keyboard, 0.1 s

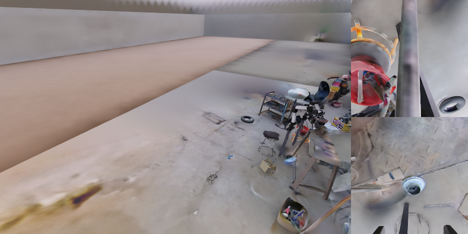R 2334 1532 2553, 27 91 -31, -75 0 -66, 54. L 2750 1834 2986, -18 97 18, -98 -18 -2, 18. Camera 2513, 0 49 87, 100 0 0

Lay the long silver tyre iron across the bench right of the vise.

R> d9 f2 w21 k1 q5 j1 x1 L> a14 r7 s3 k3 e5 j2 x18
